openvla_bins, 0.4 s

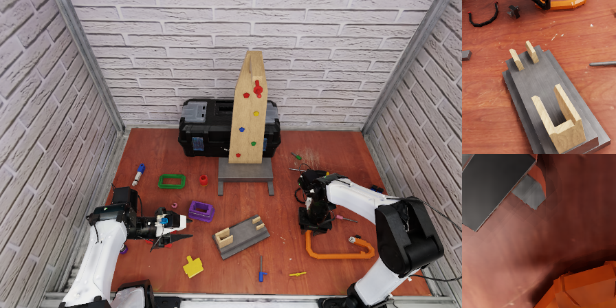R 268 269 888, -4 74 67, 99 14 -9, 36. L -124 212 733, 88 14 46, 7 91 -41, 36. Camera 887, 1 -63 -78

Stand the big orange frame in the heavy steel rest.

128 132 131 128 128 128 99 128 128 129 128 128 128 99
